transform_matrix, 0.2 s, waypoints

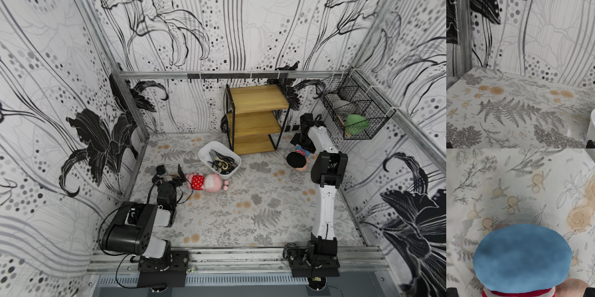R 540 -408 86, 24 -26 -93, -65 -76 5, 89. L 354 316 162, 98 19 -7, 20 -97 13, 89. Camera -128 62 893, 64 -1 -77, -1 -100 -1
right matrix: 0.723 -0.647 0.243 0.540 -0.592 -0.761 -0.264 -0.408 0.356 0.047 -0.933 0.086; gripper: 0.089
left matrix: 0.043 0.199 0.979 0.354 0.136 -0.972 0.192 0.316 0.990 0.125 -0.069 0.162; gripper: 0.089

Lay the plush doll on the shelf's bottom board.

right matrix: 0.714 -0.668 0.209 0.541 -0.610 -0.740 -0.284 -0.414 0.344 0.075 -0.936 0.055
